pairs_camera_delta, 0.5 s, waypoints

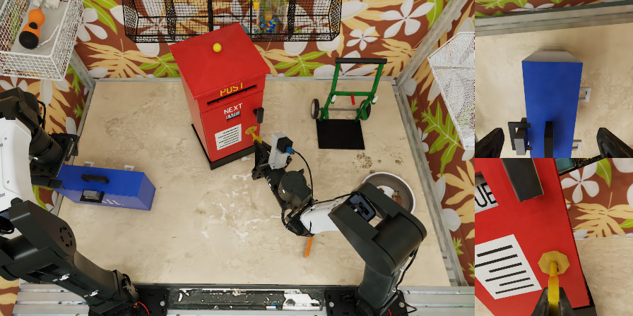R 58 -39 811, -41 -82 41, 88 -23 42, 8. L -437 30 750, -7 44 90, 11 -89 44, 92. Camera 855, -2 -45 -89

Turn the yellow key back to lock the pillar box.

R: position x=+0 y=+1 z=-1 rotation rx=+8.7 ry=+18.3 rz=-9.2 grip=-5 | L: position x=+0 y=+0 z=+0 grip=+1
